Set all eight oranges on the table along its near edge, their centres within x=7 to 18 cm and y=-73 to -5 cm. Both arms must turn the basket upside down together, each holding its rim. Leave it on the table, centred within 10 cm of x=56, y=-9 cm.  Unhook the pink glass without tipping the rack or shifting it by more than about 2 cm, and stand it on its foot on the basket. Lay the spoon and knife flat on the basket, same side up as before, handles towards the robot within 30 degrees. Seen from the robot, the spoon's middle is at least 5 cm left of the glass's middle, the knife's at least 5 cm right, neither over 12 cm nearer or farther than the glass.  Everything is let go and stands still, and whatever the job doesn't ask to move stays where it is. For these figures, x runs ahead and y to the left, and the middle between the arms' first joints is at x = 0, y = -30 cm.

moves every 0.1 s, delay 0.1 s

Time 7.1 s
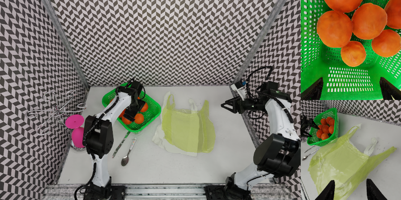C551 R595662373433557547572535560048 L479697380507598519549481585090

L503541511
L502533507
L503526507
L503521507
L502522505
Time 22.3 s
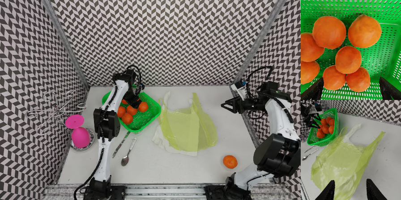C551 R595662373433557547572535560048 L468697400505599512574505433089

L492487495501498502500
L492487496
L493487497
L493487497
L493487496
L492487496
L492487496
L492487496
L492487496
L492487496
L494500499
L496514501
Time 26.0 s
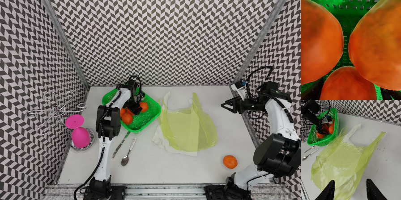C551 R595662373433557547572535560048 L469719402505599512574505433089

L494497499
L496496500
L497495501
L497495501
L498494501
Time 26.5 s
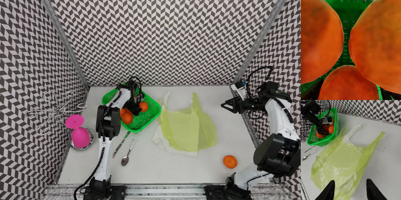C551 R595662373433557547572535560048 L469720402503599511574506433089

L498494501501500500495
L498494501501500499495
L498494501501500499490
L499494500501500500490
L500495500501500500490
L499494500501500500490
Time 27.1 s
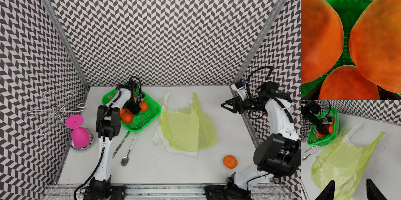C551 R595662373433557547572535560048 L468720402503599511574506433074

L499494501501500499490
L499494501501500499490
L499494501501500499490
L499494501501500500490
L499494501501500500490
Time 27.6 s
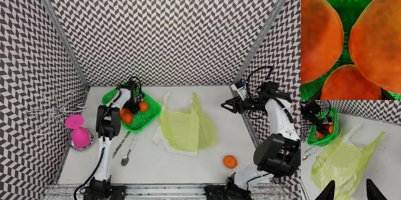C551 R595662373433557547572535560048 L468720402503599511574506433061

L500494501501500500495
L500494501501500499495
L499494501501500499495
L499494501501500499505
L500494501
L500494501
L500494501
L500494501
L500494501
L500494501
L500494501
L500494501
L500494501
L500494501
L500495501
L499477499
L499460496
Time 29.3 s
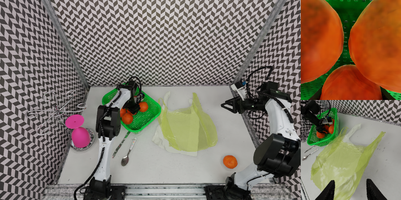C551 R595662373433557547572535560048 L468720402503599511574506433061

L499446495
L499438494
L503440486500499500500
L508445478498498499500
L520451467497495498500
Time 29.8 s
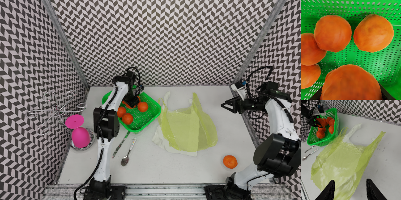C551 R595662373433557547572535560048 L468699402504599516574508433061

L532453460498493496500
L548461452499494495500
L556468448499495494500
L560485443498497493500
L563497444498498493500
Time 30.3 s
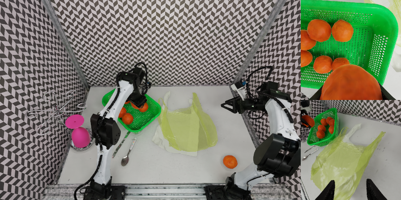C551 R595662373433557547572535560048 L486679382509598518575505434061

L564504446498498493500
L567502451501498492500
L567503452502497491500
L567504451502497491500
L564508452501496492500
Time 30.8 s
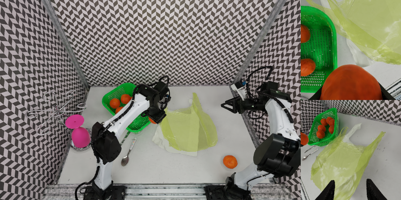C551 R595662373433557547572535560048 L512679357516598515571499430061

L562512453500495492500
L558519452499493492500
L556523452499493492500
L555524453499492492500
L556523454500492491500
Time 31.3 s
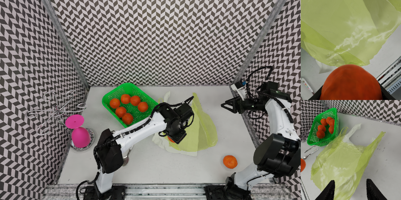C551 R595662373433557547572535560048 L535686333524596511570491429061

L557526455500492492500
L557532454499492493500
L558538454499492494500
L557542453498492495500
L554547463499493496500
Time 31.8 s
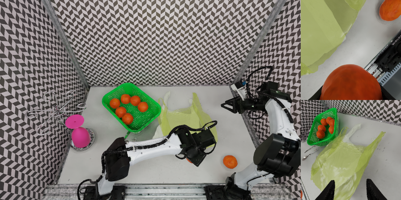C551 R595662373433557547572535560048 L553692312532594510569483430061

L552550473500493495500
L546553492501493495500
L539555504502494496500
L532549511502495496500
L528542512503496497500
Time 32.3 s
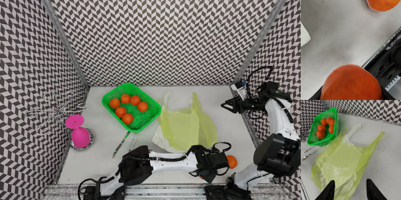C551 R595662373433557547572535560048 L568711301533594508571481432061

L524533511503496496500
L521530511503496497500
L516523510502497498500
L511518509502497499500
L508514508502497499500
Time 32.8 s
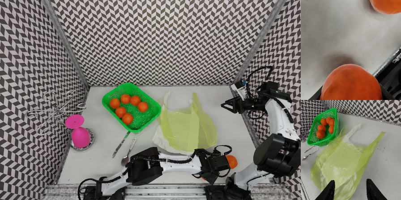C551 R595662373433557547572535560048 L573720302535593509571480433061

L507512507502497499500
L506513507502497499500
L505513507502497500500
L504513507502497500500
L504513507502497501500
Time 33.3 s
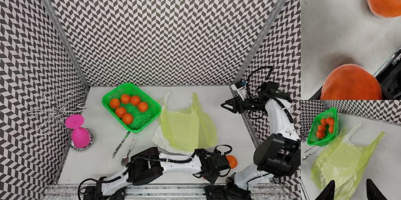C551 R595662373433557547572535560048 L574720303536593509571479433061

L504514507502497501500
L504513507502497501500
L503514507502497501500
L503514507502497501500
L503514506502497501500
L504519509502497501500
L505524511502497501500
L505524511502497501500
L504523510502498501500
L504519508
L504517507
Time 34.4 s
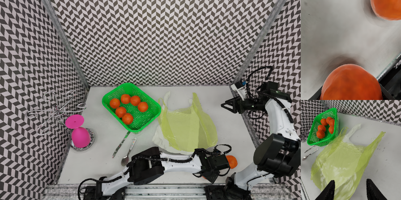C551 R595662373433557547572535560048 L575721304537593509571479433061

L503517507
L502518506
L502518506
L502518506
L502518506
L502518506501498502500
L501516506
L501514506
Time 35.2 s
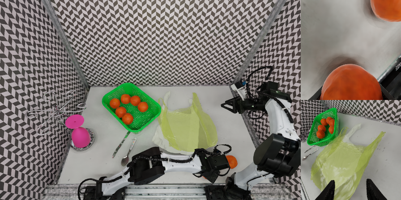C551 R595662373433557547572535560048 L575722304537592510571478433061

L501515505
L501514505
L500514505
L500514505
L500515505
L500515505
L500514505
L500515505
L500515505
L500514505501498502529
L500513505501498502529
L500512505501498502517
L500510505
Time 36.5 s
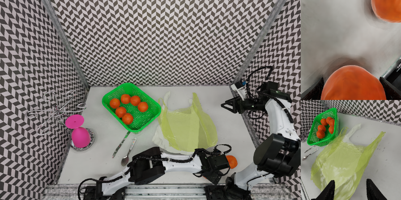C551 R595662373433557547572535560048 L576722304537592510572478434089

L495497503
L489484501
L481465499
L475445496
L471427494
L467422492
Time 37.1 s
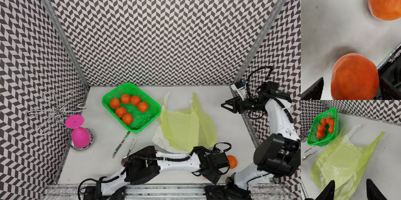C551 R595662373433557547572535560048 L571709304537592510572478434089

L461426496
L459429498501499503500
L450449518503502506500
L441468539506506509500
L435487558507508512500
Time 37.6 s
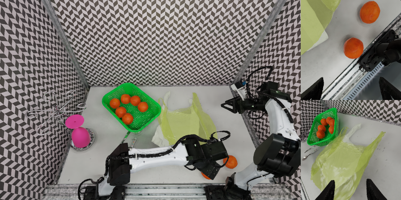C551 R595662373433557547572535560048 L558684305538592511571478433089

L432501564507511514500
L436506560507514513500
L439505555507517512500
L441500555507518510500
L443498556507518510500
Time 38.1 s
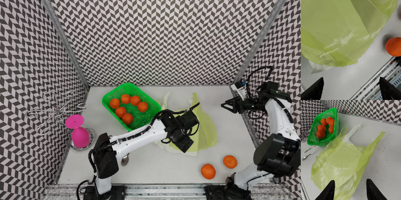C551 R595662373433557547572535560048 L530682336526595518567496426089

L443498556506518510500
L444500555506518510500
L445498556506518510500
L448497558507519509500
L450498560506519509500
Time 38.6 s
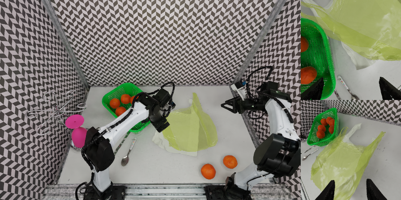C551 R595662373433557547572535560048 L505680362517595525557511418089

L450504561505519510500
L451507560504518510500
L451506560504518510500
L451504560504518510500
L451504560504518509500
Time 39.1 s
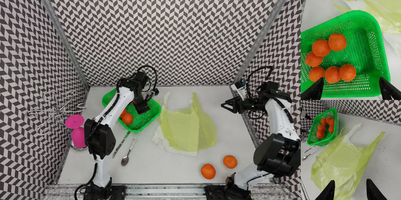C551 R595662373433557547572535560048 L484679386510595531544523413089

L452512556503519510500
L454520552502520510500
L461532541499524512500
L468540534498528512500
L472545528496530512500
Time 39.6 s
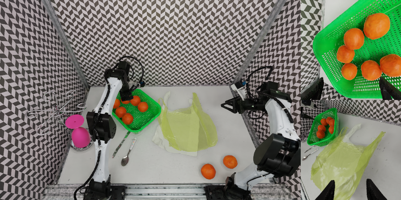C551 R595662373433557547572535560048 L461684411503593536520534408089

L474545529497530512500
L485532521499522508500
L495521509498515504500
L503510502499509501500
L505507502499505499500
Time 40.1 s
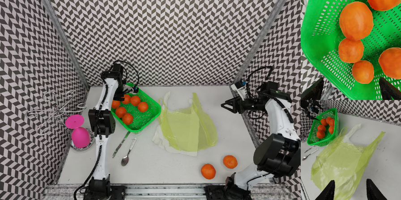C551 R595662373433557547572535560048 L453694418501594533494533406089

L506507502499503499500
L507507501499502498500
L507508501
L506508501
L506508501
L506508500
L507508500
L507508500
L507509500498501498500
L506509500498501498500
R492510520499502495460 L506509500498501498500
